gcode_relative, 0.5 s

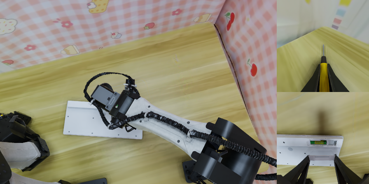R 220 19 40, 2 2 -100, -23 -97 -2, 60. L 304 465 13, 58 69 -43, 77 -64 0, 17. Camera 141 0 758, 22 -4 -98, -19 -98 0

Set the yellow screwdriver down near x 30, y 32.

T1 G91 G1 X0.0 Y0.2 Z-3.3 A0.2 B0.0 C0.3 S56.9
T2 G91 G1 X0.0 Y0.0 Z0.0 A0.0 B0.0 C0.0 S0.0
